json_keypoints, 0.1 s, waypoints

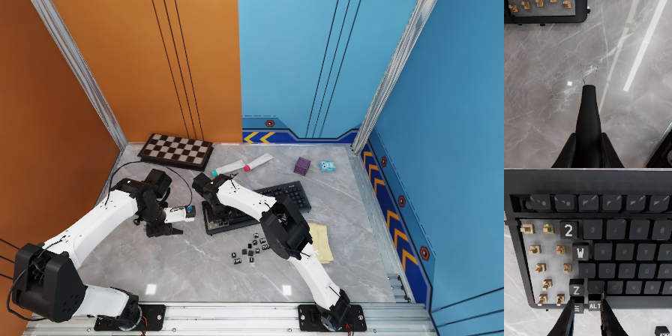R 319 48 44, 13 2 -99, 26 -97 2, 26. L 236 217 125, 4 -9 -100, -97 -24 -2, 23. Camera -124 -59 885, 64 0 -77, 0 -100 0
{"right": {"points": [302.9, 45.7, 163.1, 313.0, 70.3, 43.9, 324.9, 26.0, 44.6]}, "left": {"points": [231.0, 228.2, 244.5, 214.6, 212.2, 124.8, 256.6, 222.5, 125.5]}}

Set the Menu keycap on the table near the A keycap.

{"right": {"points": [297.9, 51.2, 171.4, 310.8, 76.1, 52.5, 322.1, 31.7, 53.2]}, "left": {"points": [232.1, 228.3, 244.8, 226.0, 215.2, 125.2, 245.4, 220.0, 125.4]}}
